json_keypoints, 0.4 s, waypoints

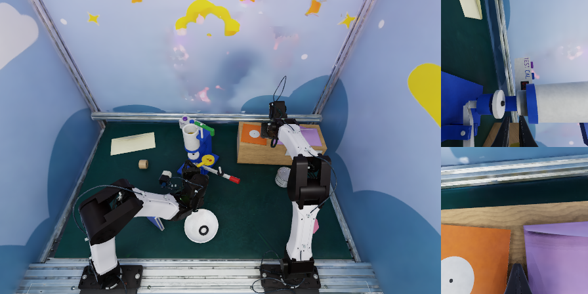R 553 -295 154, 61 -7 -79, -11 -99 1, 0. L 375 66 160, 96 24 -11, 15 -12 98, 11. Camera -131 -47 880, 63 -2 -77, -1 -100 2
{"right": {"points": [479.8, -285.8, 248.8, 554.2, -284.7, 154.2, 552.0, -304.6, 154.3]}, "left": {"points": [259.3, 36.6, 173.6, 377.2, 63.7, 175.1, 372.8, 67.3, 144.8]}}

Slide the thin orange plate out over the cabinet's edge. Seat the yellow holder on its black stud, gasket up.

{"right": {"points": [478.7, -271.0, 246.7, 553.1, -267.3, 152.1, 551.6, -287.3, 152.3]}, "left": {"points": [222.4, 35.8, 186.4, 342.8, 31.5, 186.8, 341.3, 34.8, 167.1]}}
